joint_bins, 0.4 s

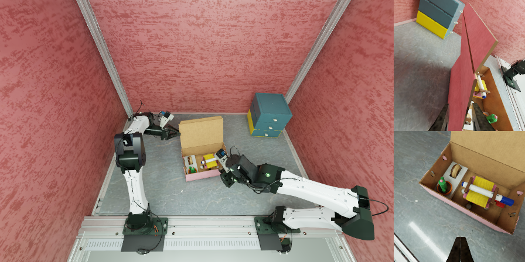R joints 62 67 56 -38 14 16, 189 -39 196, 51 44 -74, 65 -76 0, 0. L joints 5 124 101 -72 75 66, 420 173 182, 4 -97 -25, -86 -17 48, 29. Camera -130 85 869, 64 -2 -77, -1 -100 2

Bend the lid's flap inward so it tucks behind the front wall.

128 128 128 128 128 128 0 122 118 110 169 127 96 58
